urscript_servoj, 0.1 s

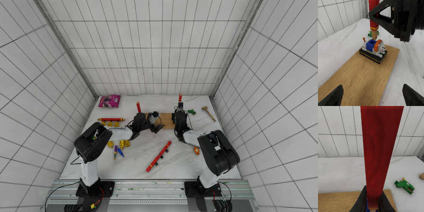R joints 21 99 43 43 26 4, 462 -201 148, 97 -10 -21, -9 -100 3, 16. L joints -36 115 59 35 22 8, 392 -64 92, 47 -81 -35, -87 -50 1, 92. Camera -47 -62 794, 64 1 -77, 0 -100 -1
servoj([0.3697, 1.7297, 0.7431, 0.7585, 0.4622, 0.0785]) # right
rq_move(211) # right
servoj([-0.6314, 2.0097, 1.0289, 0.6133, 0.3893, 0.1401]) # left
rq_move(0) # left

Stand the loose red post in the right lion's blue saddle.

servoj([0.3600, 1.7564, 0.7523, 0.8164, 0.4439, 0.0774]) # right
rq_move(255) # right
